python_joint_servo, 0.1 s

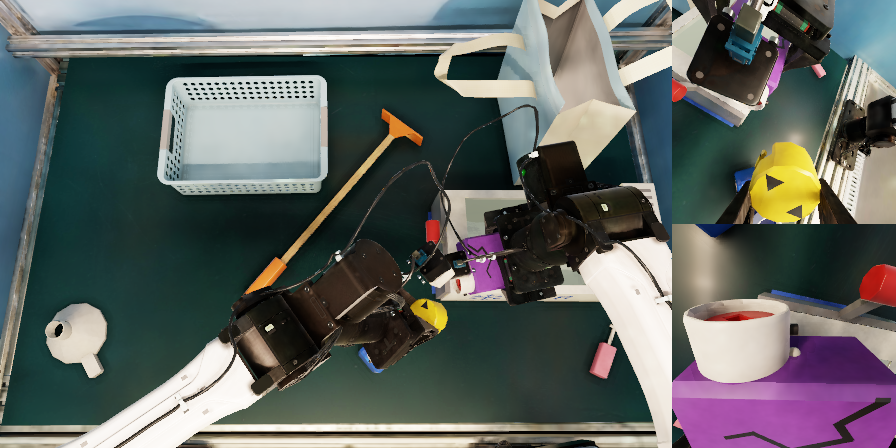R joints 10 94 82 -75 -6 -92, 304 -239 153, 5 11 -99, 98 20 7, 80. L joints -53 96 82 -32 23 -10, 215 -102 215, 6 -73 -68, -82 -43 38, 43. Camera 150 -1 853, 29 1 -96, 0 -100 -1
right.servo_j([0.177, 1.643, 1.439, -1.301, -0.108, -1.600])
right.gripper.move(0.080)
left.servo_j([-0.927, 1.676, 1.431, -0.566, 0.399, -0.167])
left.gripper.move(0.043)

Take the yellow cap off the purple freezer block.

right.servo_j([0.104, 1.759, 1.513, -1.345, -0.017, -1.659])
right.gripper.move(0.039)
left.servo_j([-1.017, 1.798, 1.582, -0.710, 0.307, -0.120])
left.gripper.move(0.000)
